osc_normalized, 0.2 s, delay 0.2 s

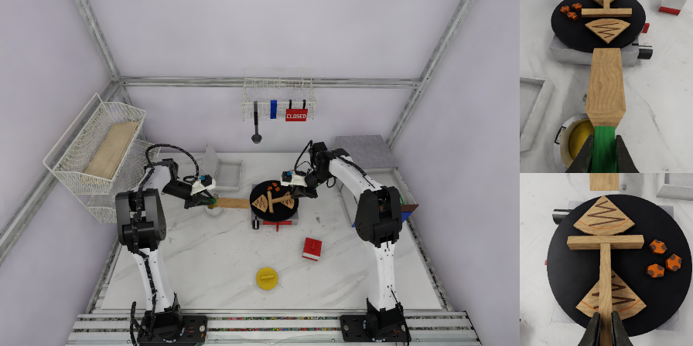R 429 -86 104, -4 58 -81, 100 7 0, 11. L 406 230 101, 5 -78 -63, -100 -7 0, 18. Camera -126 54 890, 65 -1 -76, 0 -100 1

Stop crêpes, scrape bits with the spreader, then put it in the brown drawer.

[0.000, 0.000, 0.000, 0.000, 0.000, 0.000, 1.00, 0.001, -0.024, -0.001, 0.001, 0.005, 0.005, 1.00]
